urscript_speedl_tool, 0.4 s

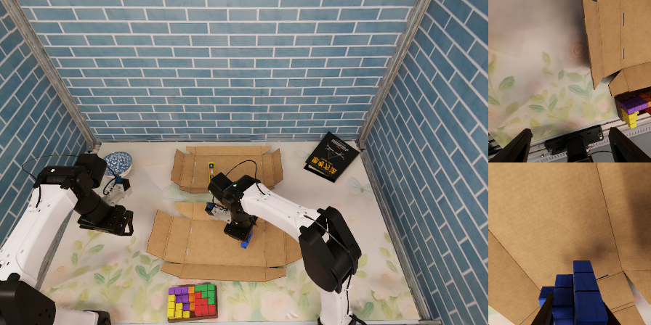R -1 808 395, 3 100 8, 42 -9 90, 35. L -341 714 355, 13 99 4, 96 -12 -24, 76. Camera 895, 0 77 64, 100 0 0

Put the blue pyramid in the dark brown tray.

speedl(in_tool([0.047, -0.048, -0.101, -0.85, 0.01, -1.09]), a=5) # right
rq_move(173) # right
speedl(in_tool([0.046, 0.269, 0.004, -0.87, -0.24, -0.84]), a=5) # left
rq_move(9) # left
